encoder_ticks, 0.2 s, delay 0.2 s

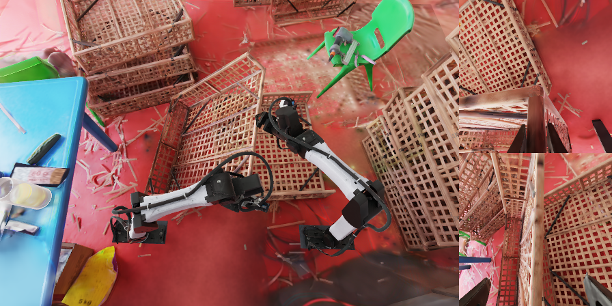R joints 35 103 90 -26 6 50, 435 -118 500, 70 36 -62, -7 -83 -55, 92. L joints -75 116 124 -83 -3 38, 127 -14 485, 13 -23 -96, -92 34 -21, 19. Camera -48 19 1314, 38 1 -92, 3 -100 0
2444,3217,3069,1747,2121,2612,92,1200,3369,3457,1101,2015,2478,19

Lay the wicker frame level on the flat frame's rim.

2450,3225,3090,1754,2117,2618,92,1209,3363,3481,1083,1941,2494,0
